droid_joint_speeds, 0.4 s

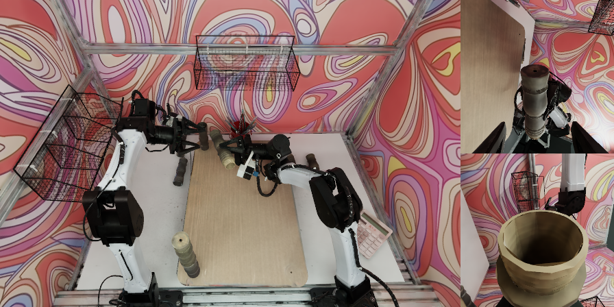R joints 27 127 85 66 -66 -62, 403 74 283, -8 98 17, 10 -17 98, 35. L joints 0 110 110 -60 65 -38, 431 152 312, 21 -91 -36, 19 -32 93, 65. Camera -112 61 894, 63 -2 -78, -2 -100 1

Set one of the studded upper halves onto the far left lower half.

[0.00, -0.01, 0.00, -0.02, -0.01, -0.02, 0.68, 0.00, 0.00, 0.00, 0.00, 0.00, 0.00, 0.26]
